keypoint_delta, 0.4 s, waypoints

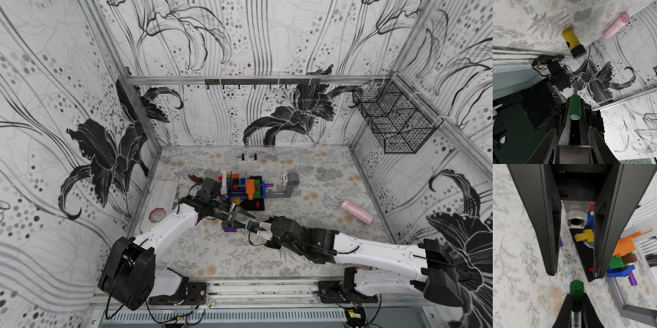R 52 716 312, -56 59 58, 33 -49 81, 12. L 7 699 318, 92 35 -19, 35 -49 80, 31. Camera 895, 0 77 64, 100 1 0

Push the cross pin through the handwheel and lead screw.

R500500500504494510496506490 L517510498500503515499508507
